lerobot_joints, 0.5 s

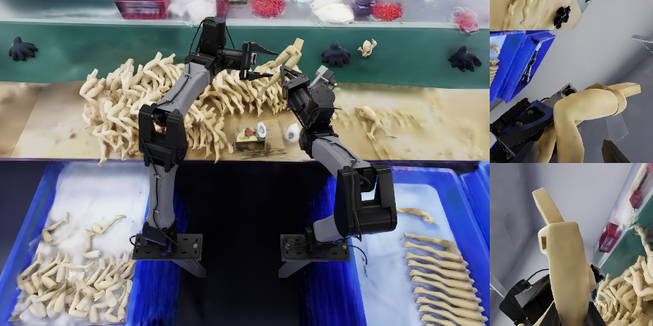R joints 7 82 45 43 -16 79, 442 -122 308, 91 40 10, 16 -14 -98, 22. L joints -17 124 117 -13 75 -106, 461 -84 318, -6 -99 -11, 60 -12 79, 55. Camera -162 -7 884, 46 0 -89, 0 -100 1
{"right_j1.pos": 7.4, "right_j2.pos": 82.0, "right_j3.pos": 45.4, "right_j4.pos": 42.8, "right_j5.pos": -16.3, "right_j6.pos": 79.3, "right_grip.pos": 24, "left_j1.pos": -17.0, "left_j2.pos": 124.5, "left_j3.pos": 116.7, "left_j4.pos": -13.2, "left_j5.pos": 74.8, "left_j6.pos": -106.1, "left_grip.pos": 59}

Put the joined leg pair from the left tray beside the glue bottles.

{"right_j1.pos": 5.2, "right_j2.pos": 80.4, "right_j3.pos": 47.1, "right_j4.pos": 36.1, "right_j5.pos": -17.9, "right_j6.pos": 73.9, "right_grip.pos": 0, "left_j1.pos": -9.2, "left_j2.pos": 120.9, "left_j3.pos": 112.2, "left_j4.pos": -15.8, "left_j5.pos": 81.5, "left_j6.pos": -102.1, "left_grip.pos": 59}
